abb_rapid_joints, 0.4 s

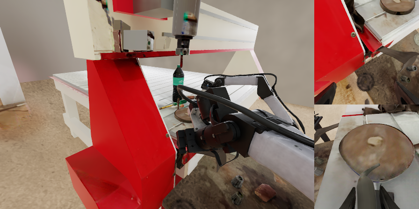R joints 7 132 123 -65 -59 -67, 471 -223 233, 5 87 -49, 100 -8 -5, 33. L joints -29 61 64 -44 6 5, 269 263 313, 62 -44 -65, -58 -82 0, 89. Camera 74 638 605, 64 -68 -37, -73 -69 0
T_ROB_R: MoveAbsJ [7.1,131.6,123.0,-64.9,-58.5,-66.8], vmax, fine, tool0;
T_ROB_R: g_MoveTo 33.3;
T_ROB_L: MoveAbsJ [-28.5,60.7,64.1,-44.4,5.6,4.6], vmax, fine, tool0;
T_ROB_L: g_MoveTo 88.6;

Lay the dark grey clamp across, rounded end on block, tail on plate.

T_ROB_R: MoveAbsJ [6.7,133.0,123.9,-63.7,-61.8,-70.4], vmax, fine, tool0;
T_ROB_R: g_MoveTo 29.1;
T_ROB_L: g_MoveTo 89.0;
